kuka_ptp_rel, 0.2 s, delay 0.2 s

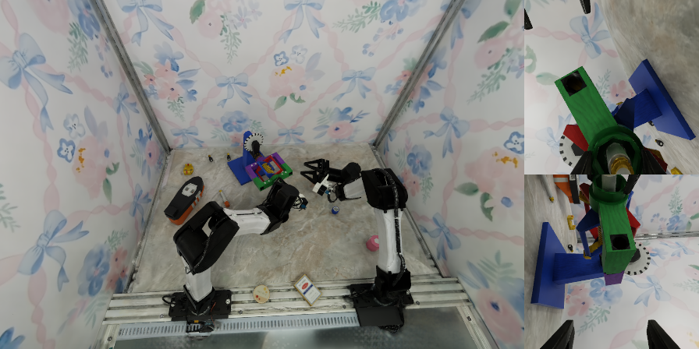R joints 5 139 71 88 -71 -69, 471 -106 137, 22 97 11, 1 -11 99, 55. L joints -50 103 55 23 -44 92, 386 21 154, 94 -7 -33, -29 36 -89, 36. Camera -123 113 859, 62 -3 -78, -5 -100 1

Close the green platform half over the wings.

R: GRIP(56.1)
L: PTP_REL {A1 0.28, A2 0.38, A3 -0.03, A4 0.96, A5 0.27, A6 0.75}
L: GRIP(0.0)
